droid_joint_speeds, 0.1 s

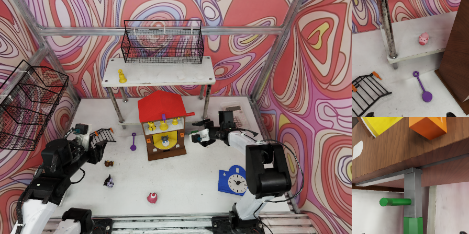R joints 5 97 54 -7 -42 -97, 391 -160 118, 43 71 -55, 69 13 71, 70. L joints -7 37 39 -27 8 4, 263 246 253, 88 -24 -42, -26 -96 0, 55. Camera -123 -58 873, 63 -1 -78, -2 -100 -1

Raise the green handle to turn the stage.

[0.00, 0.00, 0.00, 0.00, 0.00, 0.00, 0.19, 0.00, 0.00, 0.00, 0.00, 0.00, 0.00, 0.35]
